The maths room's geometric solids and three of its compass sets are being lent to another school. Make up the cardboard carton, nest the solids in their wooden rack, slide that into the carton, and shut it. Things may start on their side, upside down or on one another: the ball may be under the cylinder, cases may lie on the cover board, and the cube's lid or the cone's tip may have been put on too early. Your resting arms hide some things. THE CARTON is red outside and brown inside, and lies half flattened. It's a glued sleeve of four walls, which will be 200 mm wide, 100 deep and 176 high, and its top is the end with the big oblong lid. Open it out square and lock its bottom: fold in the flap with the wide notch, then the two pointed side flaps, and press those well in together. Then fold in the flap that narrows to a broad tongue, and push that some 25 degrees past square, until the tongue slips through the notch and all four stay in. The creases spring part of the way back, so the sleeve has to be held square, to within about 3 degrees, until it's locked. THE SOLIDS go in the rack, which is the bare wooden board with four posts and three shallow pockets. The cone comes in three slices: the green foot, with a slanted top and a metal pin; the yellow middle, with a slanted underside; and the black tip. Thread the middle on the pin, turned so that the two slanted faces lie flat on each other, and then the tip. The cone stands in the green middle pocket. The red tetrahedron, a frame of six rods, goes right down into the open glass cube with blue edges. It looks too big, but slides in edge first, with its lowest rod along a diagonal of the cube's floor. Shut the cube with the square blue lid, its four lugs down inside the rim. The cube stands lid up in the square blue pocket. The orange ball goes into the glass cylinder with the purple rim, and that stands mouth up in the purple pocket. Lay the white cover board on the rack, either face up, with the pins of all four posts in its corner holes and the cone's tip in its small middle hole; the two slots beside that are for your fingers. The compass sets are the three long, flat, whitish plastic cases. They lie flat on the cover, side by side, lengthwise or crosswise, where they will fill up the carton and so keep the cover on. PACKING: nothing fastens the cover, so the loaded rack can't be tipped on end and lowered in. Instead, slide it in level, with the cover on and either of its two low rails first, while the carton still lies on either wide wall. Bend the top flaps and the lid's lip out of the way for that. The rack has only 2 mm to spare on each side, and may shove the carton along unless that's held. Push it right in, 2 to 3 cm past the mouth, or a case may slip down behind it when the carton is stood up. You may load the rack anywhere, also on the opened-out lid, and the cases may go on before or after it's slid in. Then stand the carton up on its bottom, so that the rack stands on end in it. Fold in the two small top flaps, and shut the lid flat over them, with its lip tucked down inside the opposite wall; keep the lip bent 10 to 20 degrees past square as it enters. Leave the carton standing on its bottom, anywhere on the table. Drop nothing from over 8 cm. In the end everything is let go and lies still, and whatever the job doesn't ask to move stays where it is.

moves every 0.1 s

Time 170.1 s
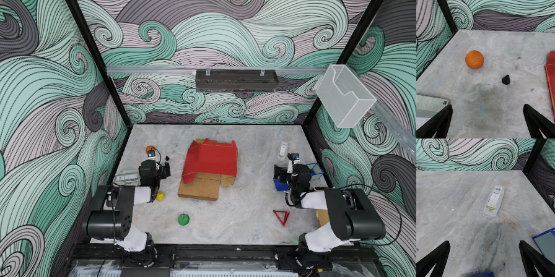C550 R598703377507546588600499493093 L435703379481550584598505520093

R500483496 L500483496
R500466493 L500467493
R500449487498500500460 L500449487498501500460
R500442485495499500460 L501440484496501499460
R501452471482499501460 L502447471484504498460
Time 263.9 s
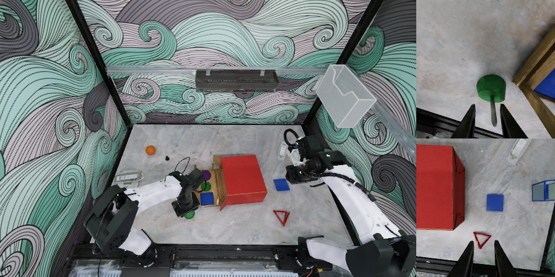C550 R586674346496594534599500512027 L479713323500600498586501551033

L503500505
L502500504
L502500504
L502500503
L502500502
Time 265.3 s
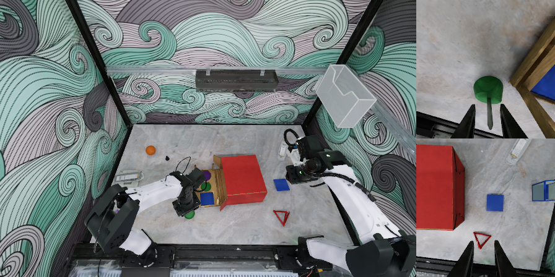C550 R586674346496594534599500512027 L479713324501600499587500550033

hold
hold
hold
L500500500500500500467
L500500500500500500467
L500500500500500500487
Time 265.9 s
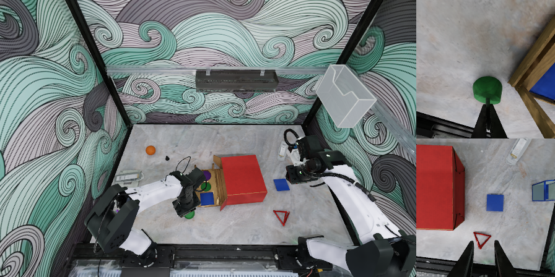C550 R586674346496594534599500512027 L479713324501600499587500550005

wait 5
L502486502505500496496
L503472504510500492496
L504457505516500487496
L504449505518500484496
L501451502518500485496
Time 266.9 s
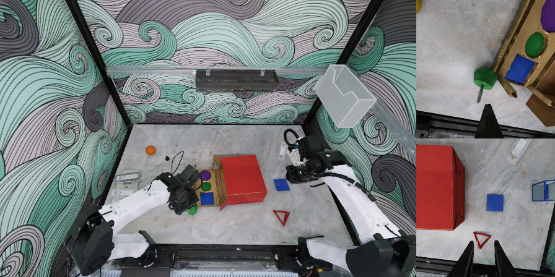C550 R586674346496594534599500512027 L481699326516597516585478548000

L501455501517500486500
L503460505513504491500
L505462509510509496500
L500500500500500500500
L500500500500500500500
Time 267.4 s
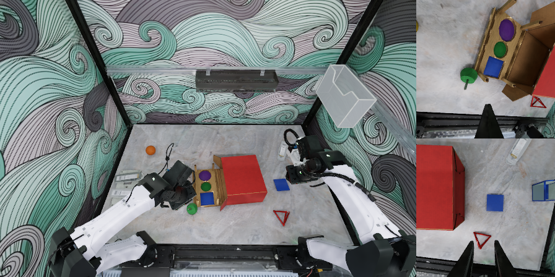C550 R586674346496594534599500512027 L483687328527592529583463542000

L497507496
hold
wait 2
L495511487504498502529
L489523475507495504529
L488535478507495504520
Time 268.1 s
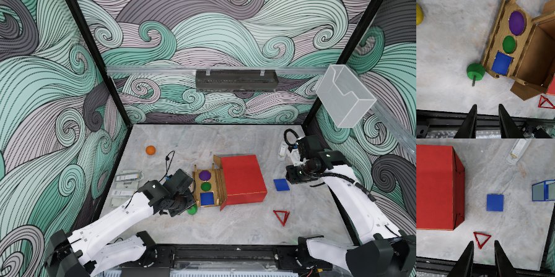C550 R586674346496594534599500512027 L481692322524592529584465541029

L490537493506493503500
L495524508506493502500
L501511510506495500500
L502501509506497499500
L501501506505498499500
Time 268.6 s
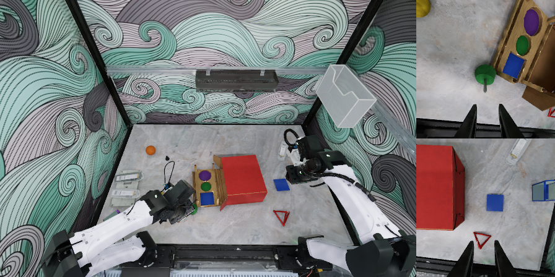C550 R586674346496594534599500512027 L479699321521592533582465544029

L499502503503499500500
L499503502
L499502501
hold
hold
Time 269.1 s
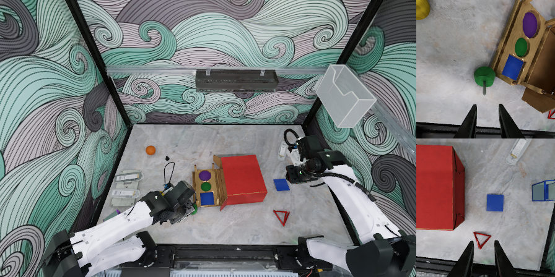C550 R586674346496594534599500512027 L479699322521591535582464544029

hold
hold
hold
L501510503
L502520506500501501500
L503526507
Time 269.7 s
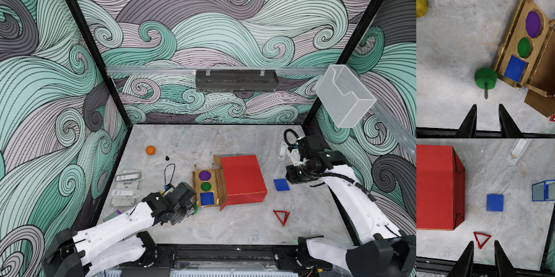C550 R586674346496594534599500512027 L479703322520592535583465544029

L505525509501502501500
L507520512502502499500
L508518513502502499500
L507511511502502498500
L506505508502502498500
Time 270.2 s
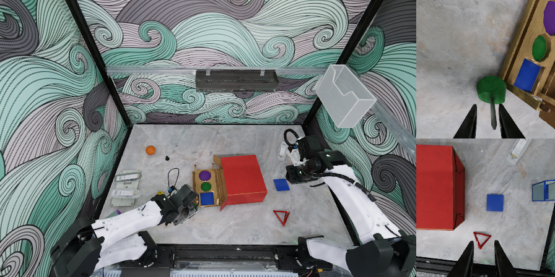C550 R586674346496594534599500512027 L480712324519592535583466544029

L504500505502502498500
L503499503
hold
hold
hold
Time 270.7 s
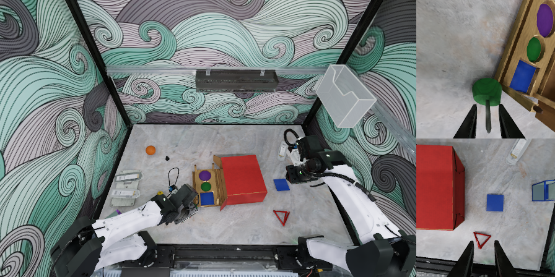C550 R586674346496594534599500512027 L481711326520591537583464543029

hold
hold
hold
hold
hold
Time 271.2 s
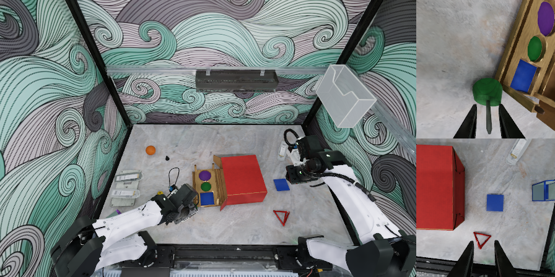C550 R586674346496594534599500512027 L481712325520591536584465542029

L500500500500500500471
L500500500500500500471
L500500500500500500489
hold
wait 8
L496493498499501501496
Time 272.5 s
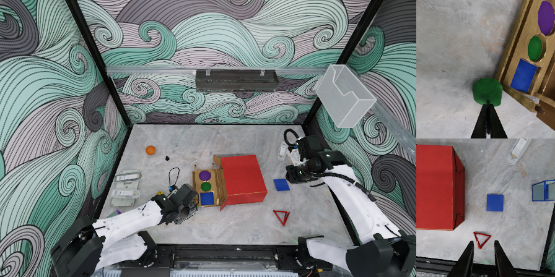C550 R586674346496594534599500512027 L481712325521591536584465542005

L493487495499502501496
L489481494497506503496
L489476496497510503496
L488477502494516506496
L488481505492521509496
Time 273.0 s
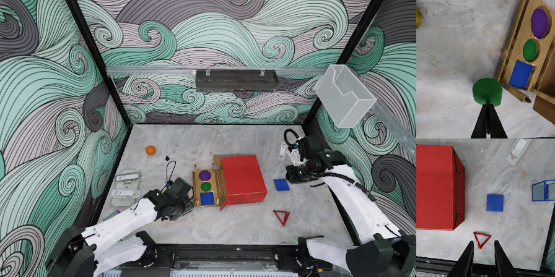C550 R586674346496594534599500512027 L477705327520593532587469537005

L491485510490525511496
L495489512489528511496
L501491518489529510496
L506492524489530510496
L512493527489530509496
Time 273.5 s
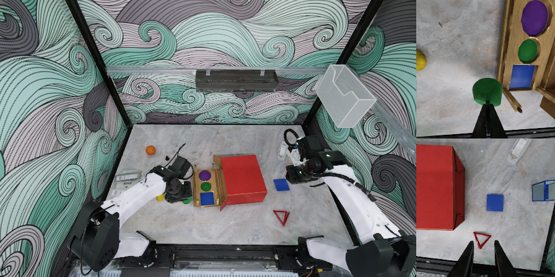C550 R586674346496594534599500512027 L476701337513598515598485514005

L516493528490529509496
L520494524490528509496
L523495520489527510496
L527496516489526511496
L530496513488526511496
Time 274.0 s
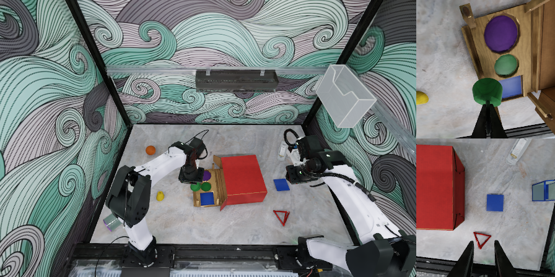C550 R586674346496594534599500512027 L487700352506600502598494483005

L527500510489523511496
L523503508490521511496
L516511503493516510496
L512515500495512508496
L505519495494508507496
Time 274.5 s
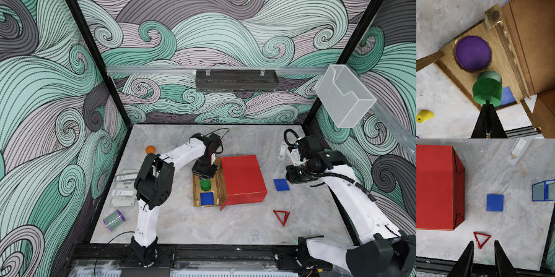C550 R586674346496594534599500512027 L498704357498600494593499462005

L502521495494505507496
L500514496496503505496
L499507495497503504496
L500500496499502503496
L500499496499502503496
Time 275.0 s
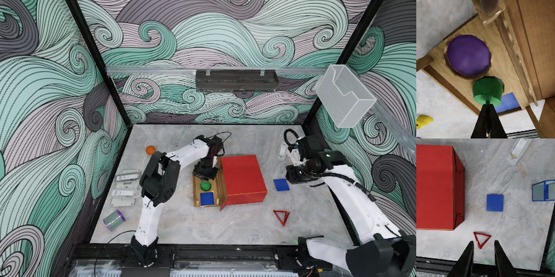C550 R586674346496594534599500512027 L498709357495599491592501460005

L500499496499501503496
L500499496499501503496
L499499496
L498500496
L498501497
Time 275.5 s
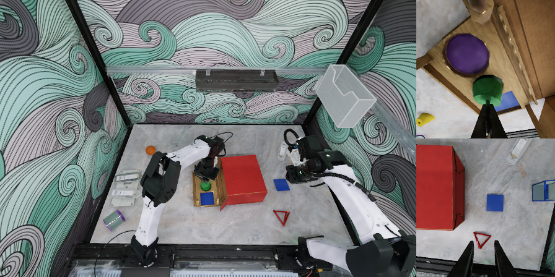C550 R586674346496594534599500512027 L498708357493599491591503458005

L498501498
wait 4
L501502500499500499496
L502505499
L502506500
L502506500
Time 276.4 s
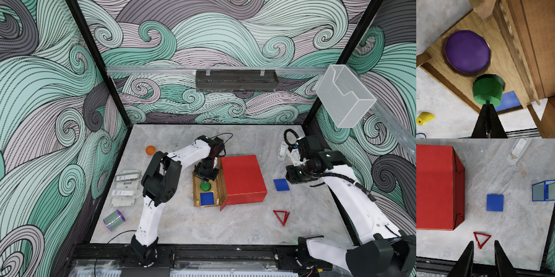C550 R586674346496594534599500512027 L497709356492599489591503458005

L502506500
L502505501
L503504501
L503504501
L503504501
L503503501
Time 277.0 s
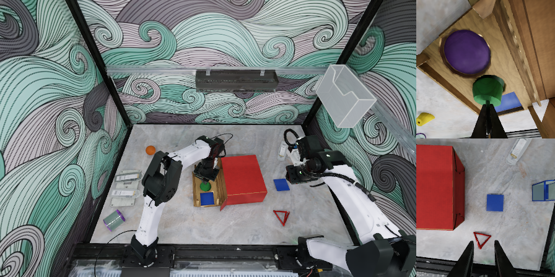C550 R586674346496594534599500512027 L497710356491599489591503458005

L502503501
L502502500
L501502499
L500502498
L499502498
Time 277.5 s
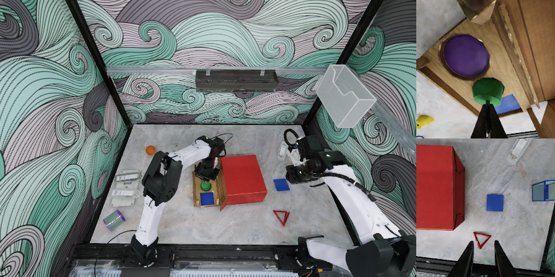C550 R586674346496594534599500512027 L498710357492599490591503458005

L499502498
hold
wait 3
L500500501
L501500502
L501499503501500499496
